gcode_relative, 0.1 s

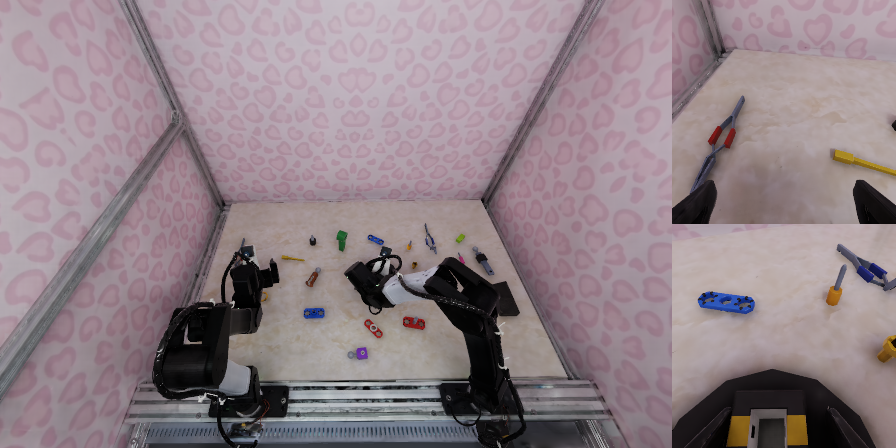R 387 -92 31, 80 -34 -50, -39 -92 1, 58. L 372 330 94, 92 13 -37, 15 -99 2, 92. Camera -133 67 872, 66 0 -75, -1 -100 -1

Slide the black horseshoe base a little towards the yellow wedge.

T1 G91 G1 X0.0 Y0.0 Z0.0 A0.0 B0.0 C0.0 S57.1
